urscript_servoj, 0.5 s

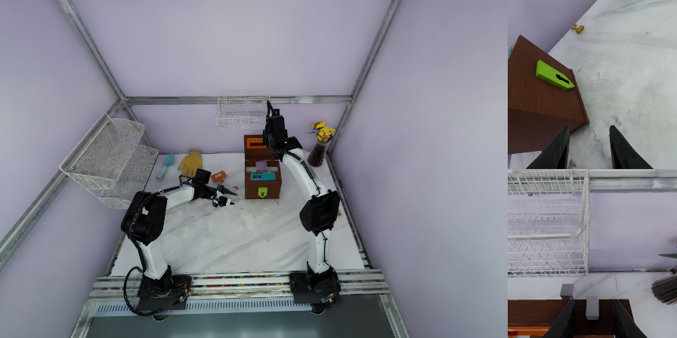R joints 20 116 123 -35 18 9, 564 -156 331, 88 -2 -47, -1 -100 1, 36. L joints -18 111 67 -17 58 97, 347 37 104, -2 -89 -46, -76 31 -57, 39. Camera -109 -49 904, 63 -2 -78, -3 -100 0
servoj([0.3459, 2.0325, 2.1445, -0.6193, 0.3202, 0.1601]) # right
rq_move(160) # right
servoj([-0.3182, 1.9394, 1.1720, -0.2919, 1.0101, 1.6856]) # left
rq_move(150) # left

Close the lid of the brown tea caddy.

servoj([0.3432, 2.0425, 2.1528, -0.6166, 0.3127, 0.1591]) # right
rq_move(178) # right
rq_move(148) # left
